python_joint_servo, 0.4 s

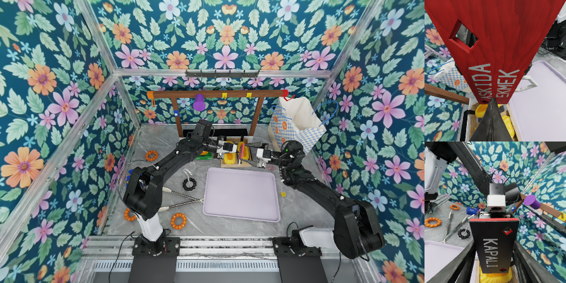R joints 15 76 44 36 -62 -28, 296 -67 306, 20 98 1, 83 -18 52, 60. L joints -29 100 81 -13 58 60, 331 -37 263, -2 -95 -32, -84 19 -51, 0. Camera -127 72 901, 63 -1 -78, 0 -100 1
right.servo_j([0.270, 1.321, 0.767, 0.628, -1.088, -0.492])
right.gripper.move(0.060)
left.servo_j([-0.506, 1.738, 1.422, -0.220, 1.010, 1.055])
left.gripper.move(0.000)

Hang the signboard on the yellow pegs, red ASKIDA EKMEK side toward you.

right.servo_j([0.270, 1.327, 0.768, 0.629, -1.094, -0.490])
right.gripper.move(0.055)
left.servo_j([-0.492, 1.747, 1.378, -0.068, 1.093, 1.012])
left.gripper.move(0.058)
